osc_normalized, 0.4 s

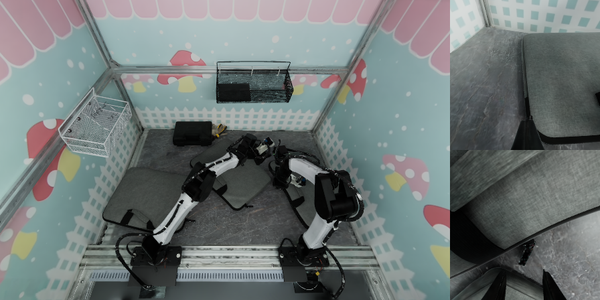R 321 -246 48, 9 -2 -100, -98 20 -9, 33. L 475 -215 88, 26 -87 -43, -96 -29 1, 0. Camera -141 42 896, 63 -2 -78, 0 -100 2

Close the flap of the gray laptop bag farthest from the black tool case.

[0.001, 0.000, -0.123, 0.001, -0.005, -0.006, 0.28, 0.000, 0.000, 0.000, 0.000, 0.000, 0.000, 1.00]
